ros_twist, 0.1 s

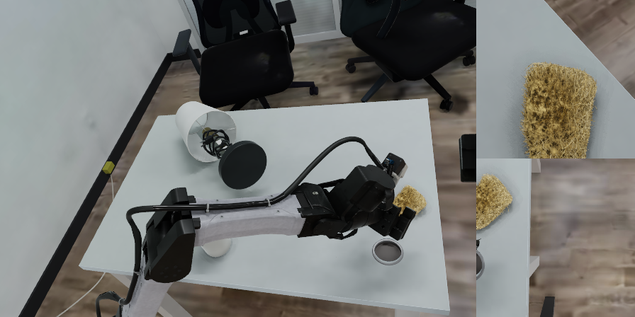R 267 -349 298, 45 2 -89, 2 -100 -2, 92. L 340 -191 95, 61 -44 -66, -59 -81 -1, 91. Camera -146 -197 805, 61 38 -70, 24 -93 -29

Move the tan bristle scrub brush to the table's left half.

right_twist: {linear: {x: 0.000, y: 0.000, z: 0.000}, angular: {x: 0.00, y: 0.00, z: 0.00}}
right_gripper: {position: 0.092}
left_twist: {linear: {x: 0.065, y: -0.064, z: -0.115}, angular: {x: 0.00, y: 0.00, z: 0.00}}
left_gripper: {position: 0.092}
